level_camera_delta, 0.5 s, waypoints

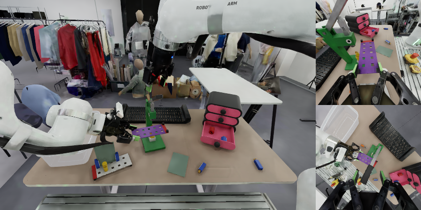R -4 231 543, -19 97 17, 68 0 74, 73. L -89 456 513, 84 47 27, 31 0 -95, 71. Camera 589, 1 50 86, 100 -2 0

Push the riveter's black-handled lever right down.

R500500500500500500433 L481503558500500500460
